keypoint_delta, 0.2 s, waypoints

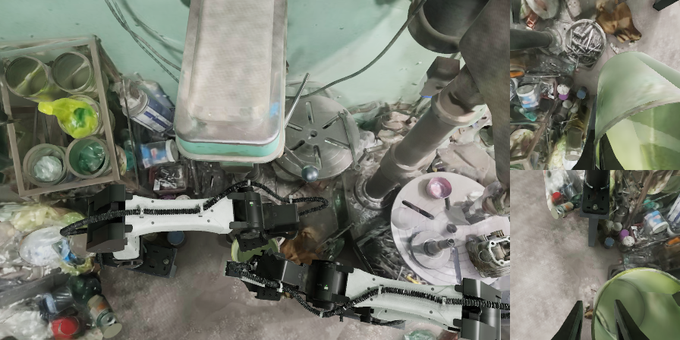R -20 917 83, -66 73 16, 14 -8 99, 31. L -15 931 184, -1 100 10, 28 10 -95, 4. Camera 1041, 0 94 34, 100 0 0

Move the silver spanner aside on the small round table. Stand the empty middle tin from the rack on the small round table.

R494515500516512500514513492 L500500500499499504501500496
